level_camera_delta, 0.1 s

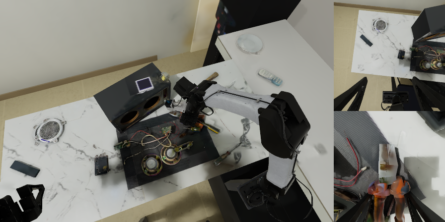R 97 706 284, -9 100 3, 32 0 95, 70. L -335 412 -34, -20 89 41, 91 1 42, 95. Camera 720, 0 91 41, 100 0 0

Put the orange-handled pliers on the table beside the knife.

R502504496499499500459 L500500500
